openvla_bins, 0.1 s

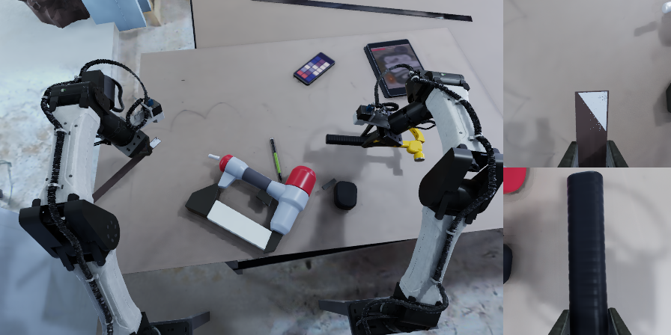R 333 -80 805, -52 37 77, 10 -86 49, 29. L -287 -49 742, 22 32 92, 77 53 -36, 21. Camera 791, -2 -42 -91

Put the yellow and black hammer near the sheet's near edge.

128 130 131 127 127 128 0 128 128 128 128 128 128 0
